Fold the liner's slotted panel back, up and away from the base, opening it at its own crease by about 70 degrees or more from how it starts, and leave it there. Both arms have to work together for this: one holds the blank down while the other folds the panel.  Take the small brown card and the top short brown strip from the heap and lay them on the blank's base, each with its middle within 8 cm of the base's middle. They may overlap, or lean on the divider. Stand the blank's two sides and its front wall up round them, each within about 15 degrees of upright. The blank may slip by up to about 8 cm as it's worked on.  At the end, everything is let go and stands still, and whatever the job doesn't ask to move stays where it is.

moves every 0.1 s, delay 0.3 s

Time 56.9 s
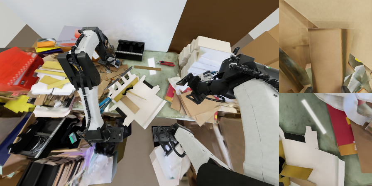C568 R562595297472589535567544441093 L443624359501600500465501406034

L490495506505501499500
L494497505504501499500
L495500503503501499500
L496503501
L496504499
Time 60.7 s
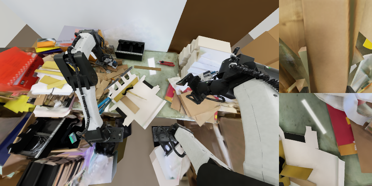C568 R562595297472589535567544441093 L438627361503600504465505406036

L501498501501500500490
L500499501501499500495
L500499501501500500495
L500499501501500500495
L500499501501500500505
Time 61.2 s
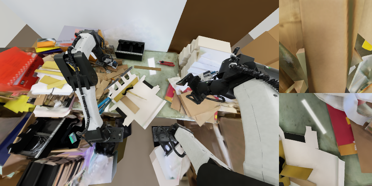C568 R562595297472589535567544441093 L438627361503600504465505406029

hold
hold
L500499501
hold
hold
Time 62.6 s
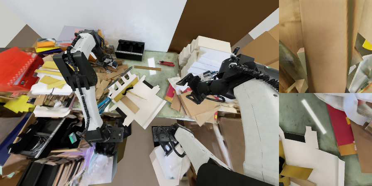C568 R562595297472589535567544441093 L438627361503600505465506406029

L500466492509501502500
L500464492512502502500
L498458503518502503500
L500448511519502503500
L503444508516503503500
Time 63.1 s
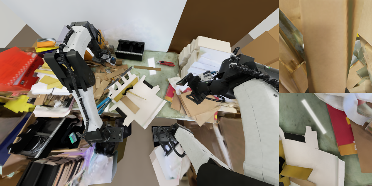C568 R562595297472589535567544441093 L438615359502599510465510407029

L517448497513506502500
L531451487512508502500
L539464479509509501500
L539478478507509501500
L535490483506507500500
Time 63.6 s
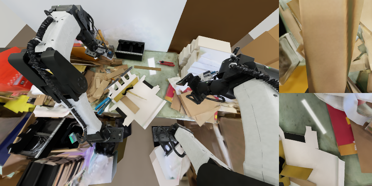C568 R562595297472589535567544441093 L442592357499595531461529412029

L533497485505505499500
L533495487505503498500
L534491487507502497500
L522492495506500498500
L522493493499500498500
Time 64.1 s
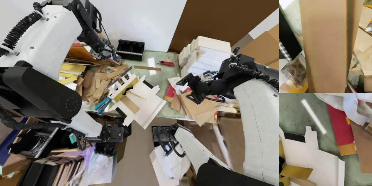C568 R562595297472589535567544441093 L457586345503593536451533419029

L525495492493500499500
L526497490490500499500
L530501485488501499500
L530510480486500500500
L533512476486500500500
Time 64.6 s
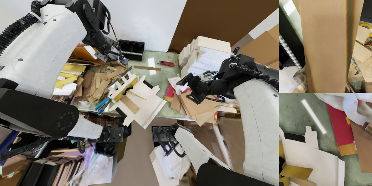C568 R562595297472589535567544441093 L470579338507592538447536423029

L536512475487501500500
L535510476489500501500
L535510477490500501500
L523508486492498501500
L521514487491498502500
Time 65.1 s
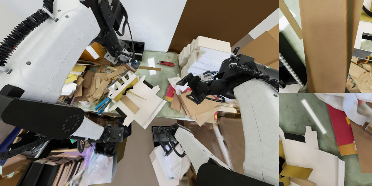C568 R562595297472589535567544441093 L484580328510596526442527423029

L523519486489498503500
L529525483487499505500
L531534482485500506500
L526540484485500507500
L522542486486499508500
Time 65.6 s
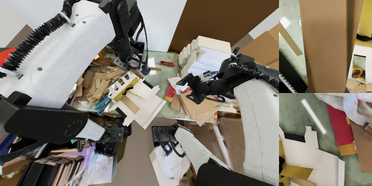C568 R562595297472589535567544441093 L493581321509598520440521423029

L514549489488500507500
L509557492490500506500
L505557497494500504500
L507543504497500502500
L508536508
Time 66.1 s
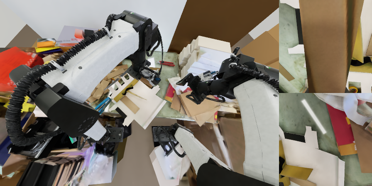C568 R562595297472589535567544441093 L503595312502600505435505424029

L507532509500501500500
L505535506
L504532505
L504528506499502501500
L504526505498502502500
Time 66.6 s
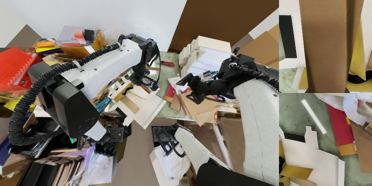C568 R562595297472589535567544441093 L504606312502600504435504424029

L503526504497502502500
L503525503497502502500
L501527502497502502500
L501527501496502503500
L501523502497502503500
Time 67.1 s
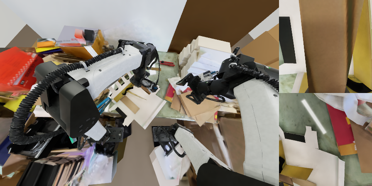C568 R562595297472589535567544441093 L504610313503600506435506424029

L502520502497502502500
L501518501496502502500
L501517500496502503500
L500516500496502503500
L500516500496502503500
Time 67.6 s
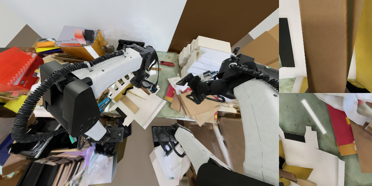C568 R562595297472589535567544441093 L505613313503600506435506425029

L501513500497502502500
L501507501
L501502501
hold
hold
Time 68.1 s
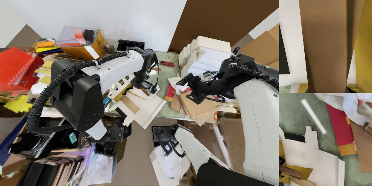C568 R562595297472589535567544441093 L504617313501600502433502425029

hold
L498512502
L497521503
L495527503
L494526503
L496521504
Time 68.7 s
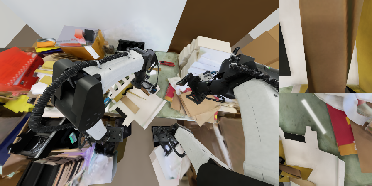C568 R562595297472589535567544441093 L505619313501600503433503426029

L496512505
L496511505
L495510505
L493511503
L492512503
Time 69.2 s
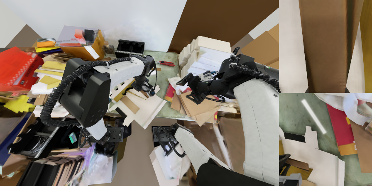C568 R562595297472589535567544441093 L505626313501600503431503427029

L492512502
L492512503
L493509502
L493506502
L494503502
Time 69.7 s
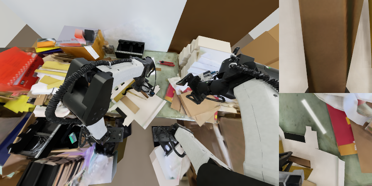C568 R562595297472589535567544441093 L504630314501600503431503427029

L493503501499499501514
L493503501499499501514
L493503500499499501509
L494502500
L496501499
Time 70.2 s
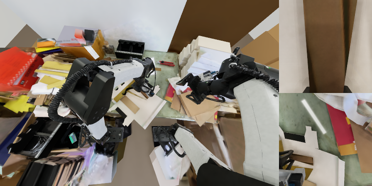C568 R562595297472589535567544441093 L504631314501600503431503427042

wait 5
R495500497502496498500 L500485500500496499500
R490500493504491496500 L500470500500493499500
R486501490506487494500 L500455500500489498500
R488501491505489495500 L501456502501490498500
R485502490506485493500 L499451497502485496500
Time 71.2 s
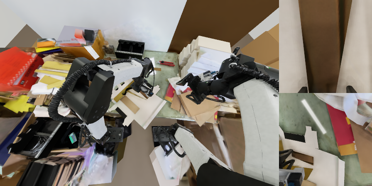C568 R562595296472589535568544442093 L502631314500600501432501426042

R482503488508482491500 L495449490501480496500
R477504484509478489500 L494455487501475495495
R479502484511477488500 L495462488502472494495
R480502486512476487500 L496472487501470493490
R481504486511476487500 L494481483500470493492
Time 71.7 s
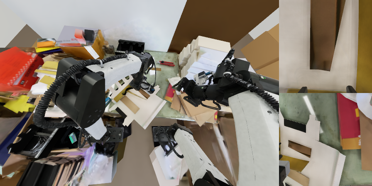C568 R554595291471588537580543459093 L501620313500600502445501416041

R481504486511476486495 L493487480499469493491
R482504487512477486495 L495487481499469491494
R482504488512477486500 L498486484501469490492
R483504489512478486500 L499486487503469489494
R483503490512479486500 L501486488503469489492
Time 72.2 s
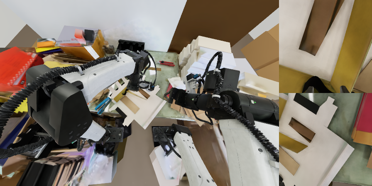C568 R544595284471587541593535492089 L496616307501600502475502403026

R484502491513480487500 L501487489503469489494
R484502492514481487500 L502487490503469489492
R485501494514482487500 L501488490504469489494
R485501496514483488494 L502490492504469489494
R486500498515486489494 L502491494504469489500
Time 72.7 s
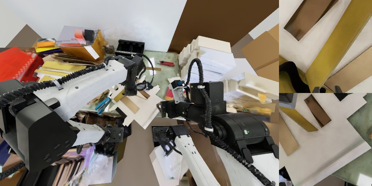C568 R534596276468585542593521530089 L491616300503600504509504400014

R486500499516487490500 L502495496504469489500
R484499500517488491500 L502499497504469489500
R484499501517489491500 L502508502504469489500
R483499502517490492500 L502516507505469489500
R482500503517490493500 L503521512505470489500
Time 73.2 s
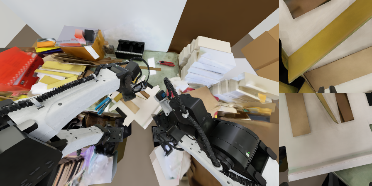C568 R526598268466585540578502563084 L487617294505600506542504409006

R480502503516490493500 L505523516506471489500
R479503503516489493495 L509518519507479489500
R478502503516487494495 L510517518507487491500
R478503502516486494500 L511515516506493492500
R477503501516484494500 L510515515505495493500
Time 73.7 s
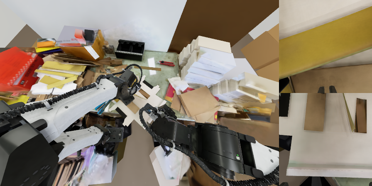C568 R519599264465584543559484579083 L484627293506599508567502426006

R476504499516482493500 L510509514505496493500
R476504499517481493500 L510508514505497494500
R476504498517480493500 L510508513505497494500
R475505497516479493500 L510508514505497494500
R475505497516478493500 L510508513505497494500
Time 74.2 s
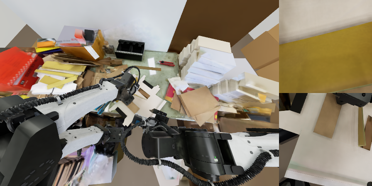C568 R512602260464582545533466588080 L484632294508599510572501430006

R474506497516478493500 L510508513505497495500
R474506496516477494495 L510508513506497495500
R473507495515477494495 L510508513506497495500
R473507494515477494500 L510508513506497495500
R473506494515476493500 L510508513505497495500
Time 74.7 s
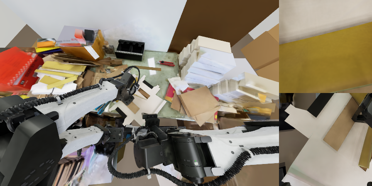C568 R505606257462581545502452588077 L484632294508599509572501431006

R473507493515476493500 L510508513505497495500
R473506493515476494500 L510508513505497495500
R474507493514477495500 L510508513506497495500
R477505494513480496500 L510508513506497495500
R479503495511483497500 L510508513505497495500
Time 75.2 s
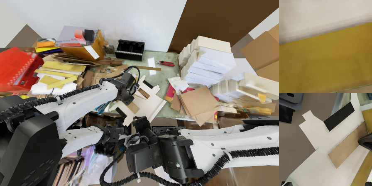C568 R497611253460580544470443577075 L484632294508599510572501431006

R484501497509488499500 L510508513505498495500
R486501498508490499495 L510508513505498495500
R487501497507490500495 L510508513505498495500
R486503497507490499500 L510508513506498495500
R486503496507490499500 L510508513505498495500
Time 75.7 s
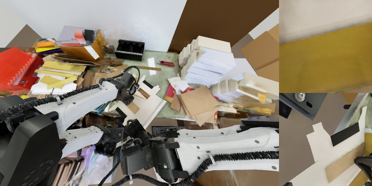C568 R492613251457580543451440563073 L484632294508599510572501431006

R487504496507490498500 L510508513505498495500
R489502496505492500500 L510508513505498495500
R491501498504495501500 L510508513506498495500
R492500498503497502500 L510508513505498495500
R494500498502498502500 L510508513505498495500
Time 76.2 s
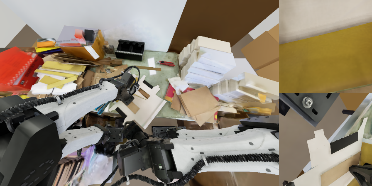C568 R489615250456579542442439554071 L484632294508599510572501431006

R494500499502499502500 L510508513505498495500
R495500499502499502500 L510508513505498495500
R496500500 L510508513505498495500
R498500501 L510508513505498495500
R499500502 L510508513505498495500
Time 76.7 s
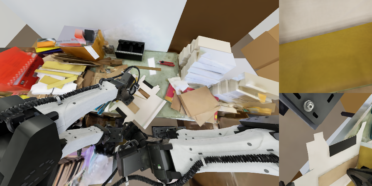C568 R488614249455579542441439552071 L484632294508599510572501431006

R500500502 L510508513505498495500
L510508513505498495500
L510508513505498495500
L510508513505498495500
L510508513505498495500
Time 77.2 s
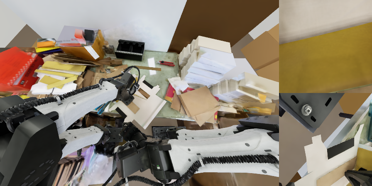C568 R487614249454578543441437551071 L484632294508599510572501431006

L510508513505498495500
R493512503 L510508513505498495500
R486524506500501500500 L510508513505498495500
R481533509 L510508513505498495500
R476532510499502503500 L510508513505498495500
R472525511497502505500 L510508513505498495500
